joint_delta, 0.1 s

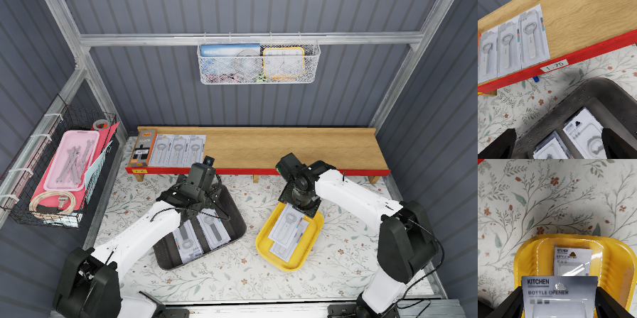R joints 32 100 78 -60 11 64, 315 -144 112, 20 -8 -98, -54 -84 -5, 67. L joints -29 81 58 -27 -25 1, 361 181 168, 70 7 -71, -23 -92 -31, 88. Camera -107 54 902, 62 -1 -78, -2 -100 -1

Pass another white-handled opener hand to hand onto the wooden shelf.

R517487519487488498487 L435444477509466457501
